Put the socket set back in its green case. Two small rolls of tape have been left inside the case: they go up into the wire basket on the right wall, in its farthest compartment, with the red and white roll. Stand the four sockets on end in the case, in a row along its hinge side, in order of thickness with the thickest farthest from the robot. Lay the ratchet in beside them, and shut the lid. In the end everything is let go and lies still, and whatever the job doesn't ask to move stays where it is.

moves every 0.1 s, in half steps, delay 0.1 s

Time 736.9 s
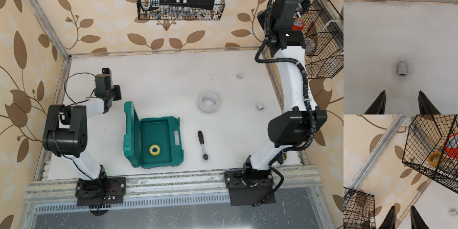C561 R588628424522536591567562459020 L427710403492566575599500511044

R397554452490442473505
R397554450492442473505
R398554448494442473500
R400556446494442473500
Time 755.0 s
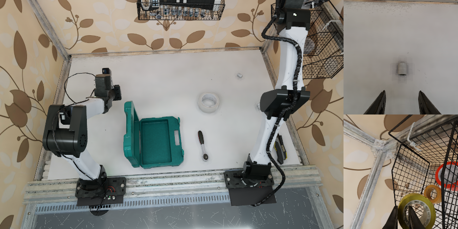C561 R613623441549535580535576445014 L427710403492566575599500511044

R505556514487500509500
R503546514489500509500
R503542514491500507500
R503540516491500507500
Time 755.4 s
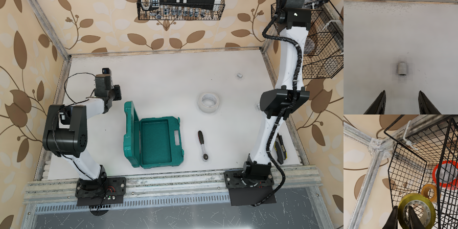C561 R613625441548538579534575443014 L427710403492566575599500511044

R503540514492500505500
R503538516494500506514
R503538516494500506509
R503532514494500506505
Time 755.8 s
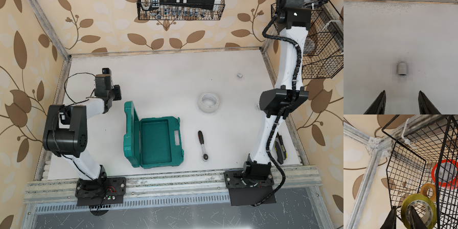C561 R613628441548540578533574442024 L427710403492566575599500511044

R501522512
R500514506
R498506498
R498494494
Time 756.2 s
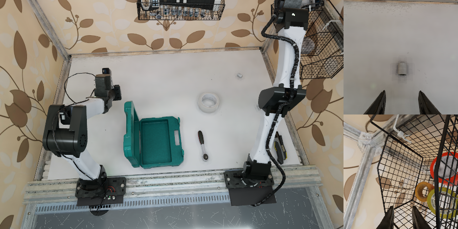C561 R614631443547543577531574440023 L427710403492566575599500511044

R498492496
R500492496
R500492496
R500492496
R500492496
R500492496
R500490496
R500488496
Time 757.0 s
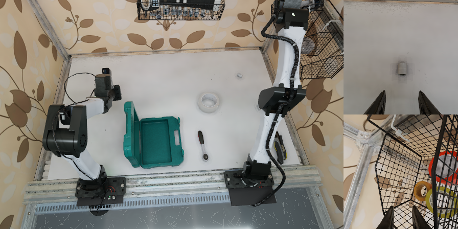C561 R614632443547543577531573439023 L427710403492566575599500511044

R500490496
R500490496
R500490496
R500490498
R500494498
R500496500
hold
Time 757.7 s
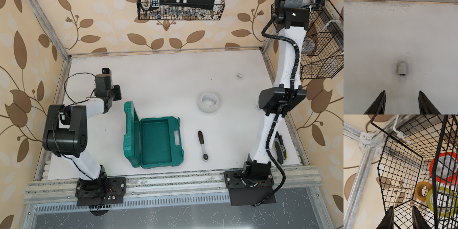C561 R614631443547543577531574440023 L427710403492566575599500511044

hold
R494478500508500495500 L498518524512502501500
R488456501517500489500 L498534548524504502500
R484434501525500484500 L499552566534506505495
R482410503534502480500 L501560570538506505495
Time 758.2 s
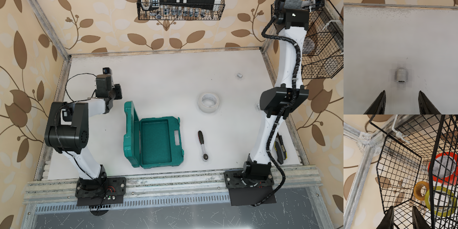C561 R614629442548540578533574442023 L427715407492561579599500510042

R474428502524498480500 L500536558534504505495
R472458500509496483500 L497510544528504502500
R466488493491494481500 L496494528522502502500
R459508489480492478500 L497498520516502501500
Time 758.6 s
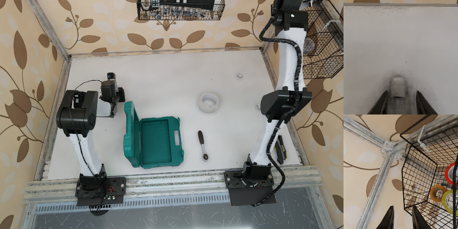C561 R610620441549529582540577450023 L428722413493552585600500508038

R445518480470490474504 L495514510508500501500
R438522471462488469500 L496524504
R437524461458486467505 L496520502
R439526455457486465500 L496514500
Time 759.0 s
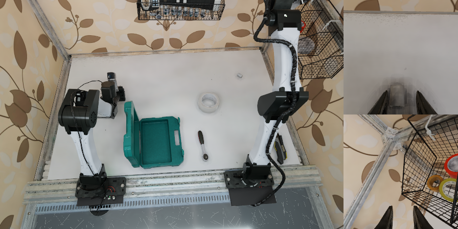C561 R600622439546535582553563443027 L428723415493549587600500508038

R445534454453486464500 L496512500
R447540452451486464500 L496512498
R453548452451484464506 L496514498
R457566459447484464506 L496514498
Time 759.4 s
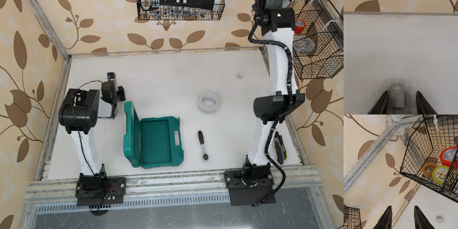C561 R590624432545542579566544439031 L428723415493548587600499508038

R463578459443484464506 L496514496
R469574458444484466500 L496510498
R477578458444484466500 L496504498
R483584459444484466500
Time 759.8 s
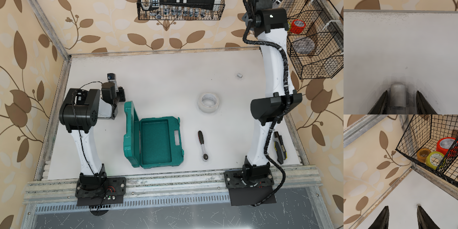C561 R585632427544553572577519439036 L427724415493549587600500509038

R489590457442484468505
R495586454444482470505
R502580452448482472505
R506582450448480474500
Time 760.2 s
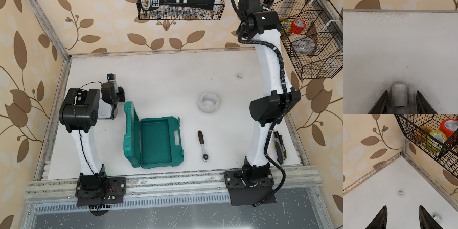C561 R583645421546565560583492444041 L427725415493549587600500508038

R510582451450478476505
R512586453449476478500
R514590453449474482500
R515588457451474484500
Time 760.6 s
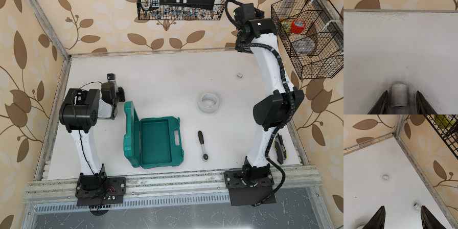C561 R585658414548574548586471459045 L427725415493549587600500508038

R514564471465480489500
R516562473469480492500
R516566473466478493500
R516558473470480496500
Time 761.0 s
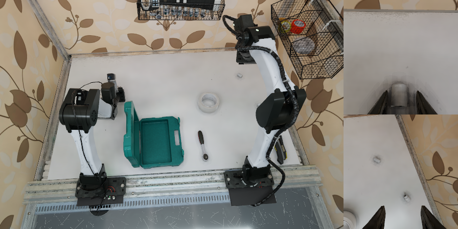C561 R588669408548579538588460474045 L427725415493549587600500508038

R518564473468478496500
R518572471466476495500
R516564471470480498500
R518568471468478498500
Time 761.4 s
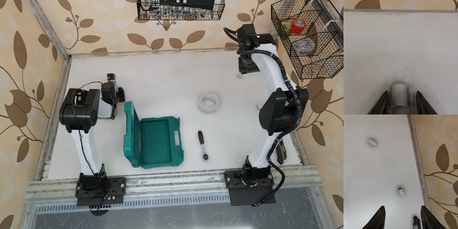C561 R592679404546584529589455489045 L427725415493549587600500508038

R520572469468476500500
R518566469468478500500
R520570467466478501500
R522572468466476501500
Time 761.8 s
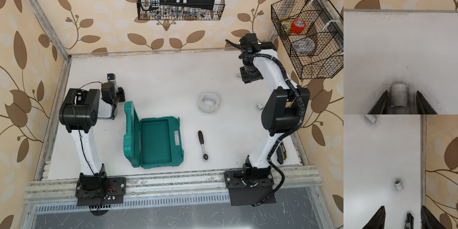C561 R595688400544587521589454503045 L427725415493549587600500508038

R520574467466478501500
R523578464464476503500
R520574467466476503500
R518570469468478504500
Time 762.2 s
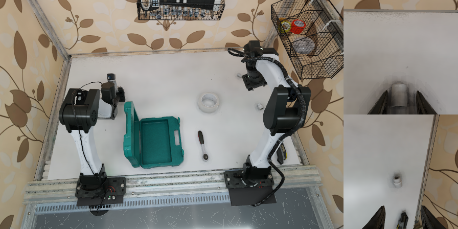C561 R600697395542590513588456518045 L427725415493549587600500508038

R514566471470480504500
R512562475472482504500
R510562475472484504500
R508560477474488504500
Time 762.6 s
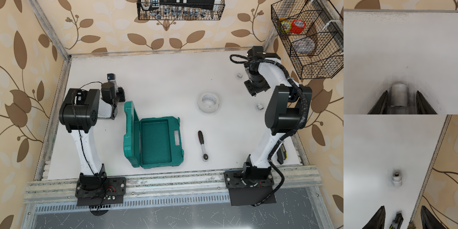C561 R603702392541591509586459529045 L427725415493549587600500508038

R506556476474490504500
R504554476476492504500
R504552474476492504500
R502552474476492504500
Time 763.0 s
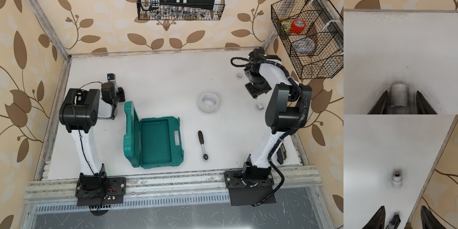C561 R605706392540592506585461534045 L427725415493549587600500508038

R502548474478494504500
R500546476478494504500
R500546474478496504500
R500542476480496502500
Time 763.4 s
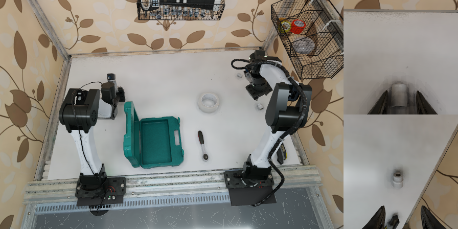C561 R605707391539592504585462537045 L427725415493549587600500508038

R498540476482498503500
R496536478482498503500
R498534480484498503500
R498532480484498503500
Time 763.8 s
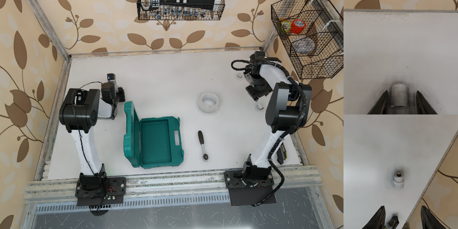C561 R606708391539592504584462538045 L427725415493549587600500508038

R496534480484500503500
R496530480484500503500
R497520484488500503500
R499506490494500502500
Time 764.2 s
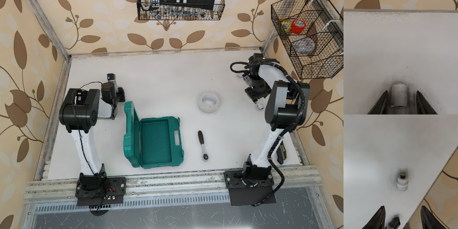C561 R605712389538592499585465540045 L427725415493549587600500508038

R499500492
R500498494
R500498496
hold
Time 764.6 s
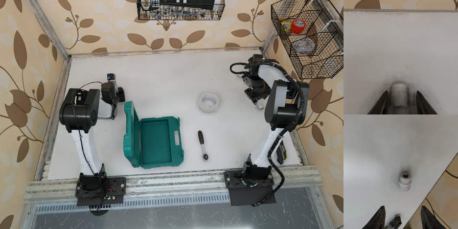C561 R605713388538592498585466541045 L427725415493549587600500508038

hold
hold
hold
L500500500500500500495
L500500500500500500495
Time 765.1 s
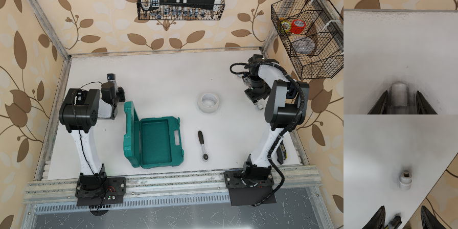C561 R605713388538592497585466541045 L427725415493549587600500508036

L500500500500500500492
L500500500500500500492
L500500500500500500492
L500500500500500500492
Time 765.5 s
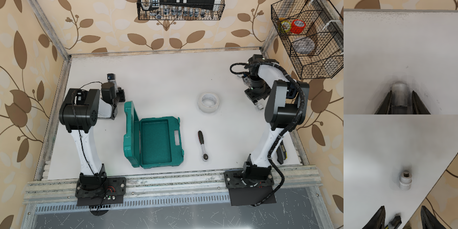C561 R605713388538592497585466541045 L427725415493549587600500508024

L500500500500500500492
L500500500500500500492
L500500500500500500492
L500500500500500500495
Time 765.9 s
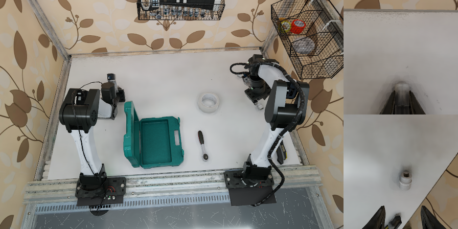C561 R605713388538592497585466541045 L427725415493549587600500508019

L500500500500500500495
L500466500500500500506
L500434500
L510430497492508505500
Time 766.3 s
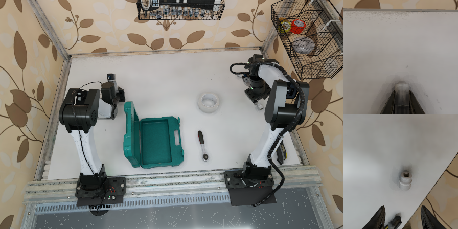C561 R605713388538592497585466541045 L427724414493551586600500508019

L522434498487514509500
L534456497477520514500
L543472491469524516500
L551476482465528517500
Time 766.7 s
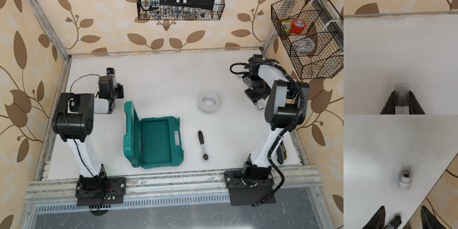C561 R605713388538592497585466541045 L429716413495558582600505502019

L556474478462532519500
L556472472460532519500
L556474470460532519500
L559476462458532521500
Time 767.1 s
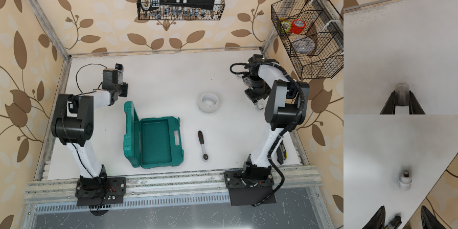C561 R605713388538592497585466541045 L437713411501572570598513486019

L559478456458532521500
L560478452458532521500
L556482448458532523500
L556488442458532525500
